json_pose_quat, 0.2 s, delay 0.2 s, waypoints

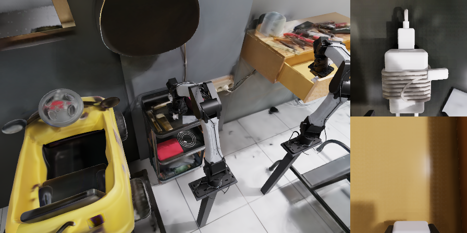R 221 -517 218, -2 -54 -84, -100 0 2, 31. L 434 265 46, 25 -2 -97, -8 -100 0, 53. Camera -314 601 912, 62 -28 -73, -41 -91 0
{"right": {"position": [0.221, -0.517, 0.218], "rotation": [0.204, 0.681, -0.677, 0.190], "gripper": 0.031}, "left": {"position": [0.434, 0.265, 0.046], "rotation": [0.005, 0.991, -0.042, 0.124], "gripper": 0.053}}

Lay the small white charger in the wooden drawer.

{"right": {"position": [0.232, -0.525, 0.190], "rotation": [0.173, 0.696, -0.675, 0.172], "gripper": 0.000}, "left": {"position": [0.436, 0.266, 0.026], "rotation": [0.002, 0.993, -0.041, 0.114], "gripper": 0.054}}
